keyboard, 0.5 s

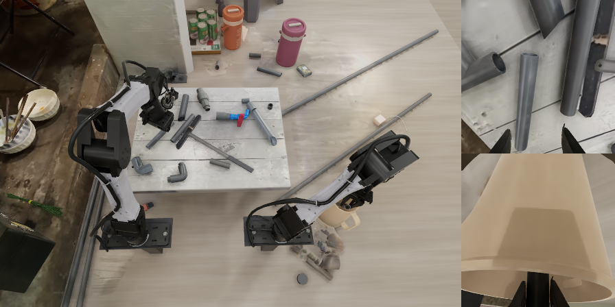R 454 977 304, -26 90 -35, 86 5 -51, 21. L -239 822 550, 2 99 11, 88 3 -47, 44. Camera 1177, 1 88 47, 100 -2 0

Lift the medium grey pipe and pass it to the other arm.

R> d1 f14 w3 x13 L> a5 f21 w7 k2 e2 j1 x1
